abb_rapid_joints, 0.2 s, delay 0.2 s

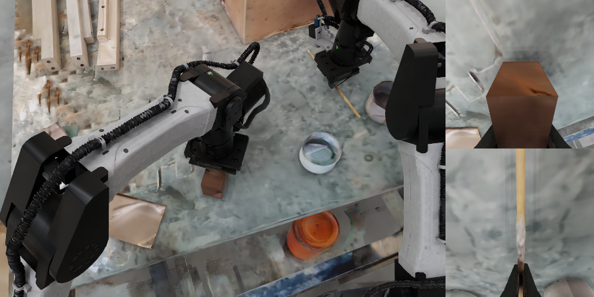R joints -1 141 123 -73 0 -19, 473 -305 36, -2 -1 -100, 31 -95 0, 5. L joints -47 127 105 -67 0 -24, 292 -18 66, 1 -1 -100, -40 -92 1, 40. Camera 2 1 718, 45 -5 -89, -13 -99 -2
T_ROB_R: MoveAbsJ [-0.8,141.2,123.1,-72.9,0.1,-18.6], vmax, fine, tool0;
T_ROB_R: g_MoveTo 4.6;
T_ROB_L: MoveAbsJ [-47.3,126.7,105.0,-67.5,0.4,-23.8], vmax, fine, tool0;
T_ROB_L: g_MoveTo 40.0;

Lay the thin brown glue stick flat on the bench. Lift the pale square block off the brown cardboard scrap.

T_ROB_R: MoveAbsJ [0.0,142.3,120.1,-68.8,0.1,-16.8], vmax, fine, tool0;
T_ROB_R: g_MoveTo 0.0;
T_ROB_L: MoveAbsJ [-47.6,128.1,103.7,-65.8,0.0,-24.8], vmax, fine, tool0;
T_ROB_L: g_MoveTo 33.4;
